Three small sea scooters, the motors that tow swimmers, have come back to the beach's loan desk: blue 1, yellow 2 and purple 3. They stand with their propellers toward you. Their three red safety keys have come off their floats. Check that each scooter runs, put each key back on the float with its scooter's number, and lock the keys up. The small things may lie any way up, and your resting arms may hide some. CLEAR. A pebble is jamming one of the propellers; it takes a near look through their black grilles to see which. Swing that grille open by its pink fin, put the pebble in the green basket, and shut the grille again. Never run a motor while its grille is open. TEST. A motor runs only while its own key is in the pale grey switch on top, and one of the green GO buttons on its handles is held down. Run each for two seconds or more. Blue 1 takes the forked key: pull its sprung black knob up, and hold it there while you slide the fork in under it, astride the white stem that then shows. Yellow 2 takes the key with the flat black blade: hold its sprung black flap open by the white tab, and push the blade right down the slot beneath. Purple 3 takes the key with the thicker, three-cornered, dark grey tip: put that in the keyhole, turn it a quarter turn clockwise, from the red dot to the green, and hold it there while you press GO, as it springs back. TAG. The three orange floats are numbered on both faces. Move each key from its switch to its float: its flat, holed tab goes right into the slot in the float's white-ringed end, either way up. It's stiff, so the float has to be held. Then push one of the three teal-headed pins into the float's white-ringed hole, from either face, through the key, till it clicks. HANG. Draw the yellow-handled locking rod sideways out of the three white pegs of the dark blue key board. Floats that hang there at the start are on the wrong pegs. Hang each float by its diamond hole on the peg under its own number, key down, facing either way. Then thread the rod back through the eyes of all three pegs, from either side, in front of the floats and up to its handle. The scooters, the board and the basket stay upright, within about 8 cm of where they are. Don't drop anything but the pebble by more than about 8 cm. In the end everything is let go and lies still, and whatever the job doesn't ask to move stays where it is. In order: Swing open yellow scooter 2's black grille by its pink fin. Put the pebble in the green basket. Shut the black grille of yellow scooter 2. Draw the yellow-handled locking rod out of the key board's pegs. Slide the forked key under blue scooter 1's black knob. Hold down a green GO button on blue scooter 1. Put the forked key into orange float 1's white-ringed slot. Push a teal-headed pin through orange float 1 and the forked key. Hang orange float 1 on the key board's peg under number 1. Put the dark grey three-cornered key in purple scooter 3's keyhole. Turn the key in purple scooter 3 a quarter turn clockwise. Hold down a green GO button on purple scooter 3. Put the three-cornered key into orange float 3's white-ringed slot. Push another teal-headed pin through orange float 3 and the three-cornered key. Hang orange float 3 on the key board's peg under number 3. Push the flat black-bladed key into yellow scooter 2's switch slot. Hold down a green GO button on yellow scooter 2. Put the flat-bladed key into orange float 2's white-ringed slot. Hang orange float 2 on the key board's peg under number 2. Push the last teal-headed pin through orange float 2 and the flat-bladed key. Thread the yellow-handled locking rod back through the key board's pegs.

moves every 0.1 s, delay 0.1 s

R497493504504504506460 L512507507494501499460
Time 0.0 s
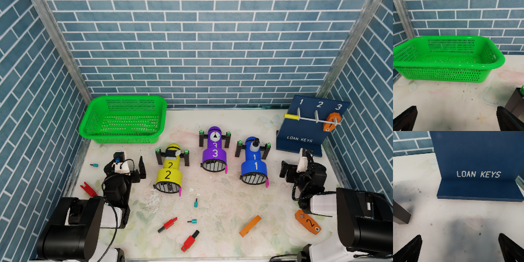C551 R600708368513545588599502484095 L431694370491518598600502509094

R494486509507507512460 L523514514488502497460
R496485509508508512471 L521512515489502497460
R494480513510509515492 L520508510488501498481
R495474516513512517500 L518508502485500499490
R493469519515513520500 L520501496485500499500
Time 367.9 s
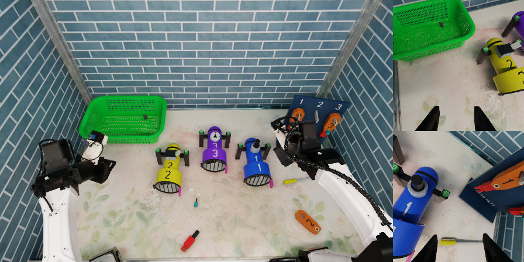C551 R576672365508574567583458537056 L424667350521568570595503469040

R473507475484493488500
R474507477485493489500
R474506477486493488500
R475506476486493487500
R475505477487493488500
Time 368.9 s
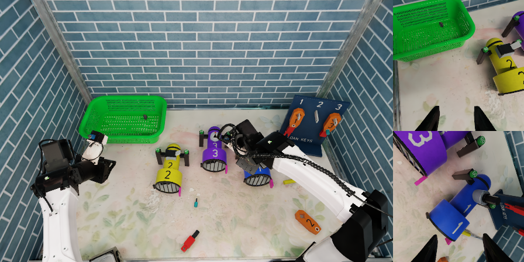C551 R545674356512586550557453568056 L424667350521568570595503469040

R476508473492491485500
R488505480494495488500
R489505480494495488500
R488506478495494487500
R479508474494491485500
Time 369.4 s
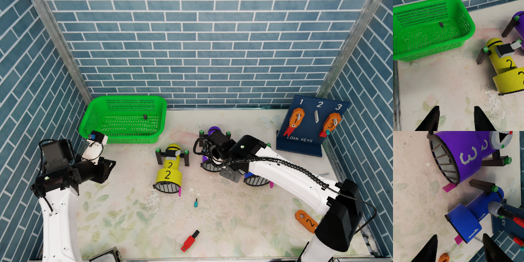C551 R532677350515587547542451577056 L424667350521568570595503469040

R486508476495493487500
R489508477495493487500
R491508475496493487500
R485509473496491486500
R489508476496492487500
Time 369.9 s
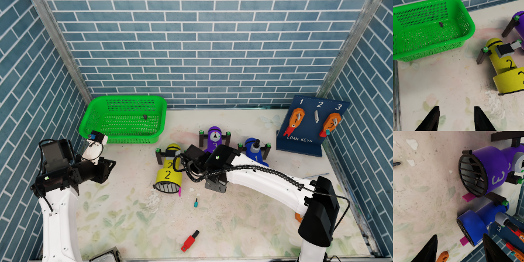C551 R519681342518587546525451583056 L424667350521568570595503469040

R492510475495492487500
R494510474496491486500
R489511470496489485500
R494509475496492487500
R497511474495491486500
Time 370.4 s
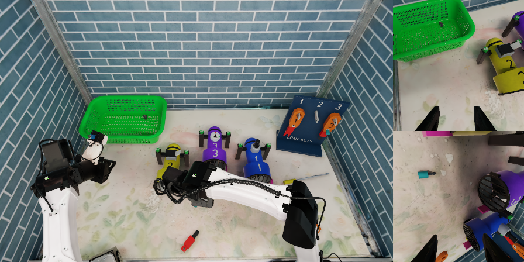C551 R506687331520587546505452588056 L424667350521568570595503469040

R499511473495490486500
R496513469494488485500
R494517463492485484500
R496519461491484483500
R502516467491486483500
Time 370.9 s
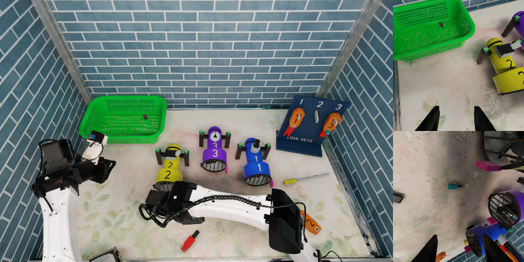C551 R499693322521587546489456589056 L424667350521568570595503469040

R504516466490485483500
R504516464488483483500
R508512471489486485500
R509513471487484485500
R509513472486483485500
